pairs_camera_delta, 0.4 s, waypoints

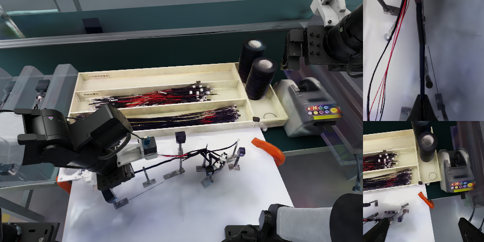R 255 -112 427, 2 12 99, 100 3 -2, 95. L -131 136 543, 35 48 81, 30 76 -58, 4. Camera 596, 0 -59 -81

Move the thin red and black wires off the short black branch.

R: position x=+0 y=+0 z=+0 | L: position x=-1 y=+2 z=+6 rotation rx=+0.7 ry=-0.5 rz=-1.7 grip=-4
